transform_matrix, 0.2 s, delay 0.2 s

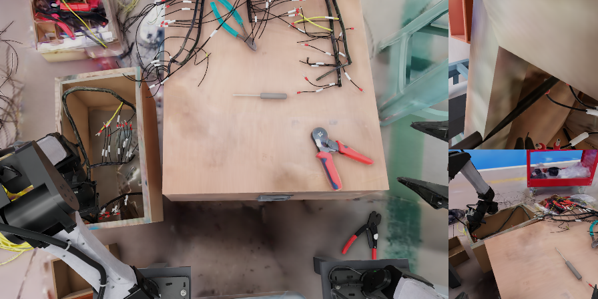R 255 -199 639, 40 88 -27, 91 -41 -1, 91. L 172 427 225, -63 -10 -77, 72 27 -64, 0. Camera 157 137 1096, 23 -7 -97, -3 -100 7
right matrix: 0.119 0.911 0.395 0.255 0.239 -0.413 0.879 -0.199 0.964 -0.011 -0.267 0.639; gripper: 0.091
left matrix: -0.270 0.725 -0.634 0.172 0.958 0.267 -0.102 0.427 0.095 -0.635 -0.767 0.225; gripper: 0.000

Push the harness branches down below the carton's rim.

right matrix: 0.118 0.911 0.395 0.255 0.239 -0.412 0.879 -0.199 0.964 -0.010 -0.266 0.639; gripper: 0.092
left matrix: -0.266 0.729 -0.630 0.176 0.964 0.211 -0.163 0.362 0.014 -0.651 -0.759 0.220
